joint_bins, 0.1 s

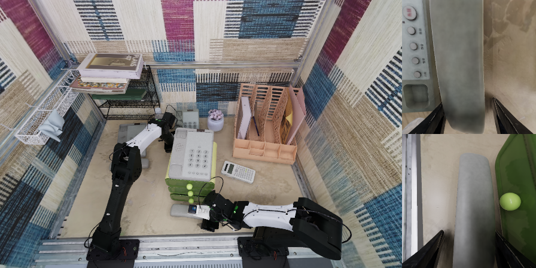R joints 61 69 19 -2 -7 -21, 120 -54 24, 19 59 -78, 98 -15 12, 74. L joints -21 145 128 -58 11 67, 503 81 19, 16 -27 -95, -99 -4 -16, 67. Camera -133 -53 896, 64 -1 -77, -2 -100 -1

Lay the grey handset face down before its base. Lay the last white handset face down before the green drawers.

128 121 130 121 128 129 204 128 128 133 122 128 128 181
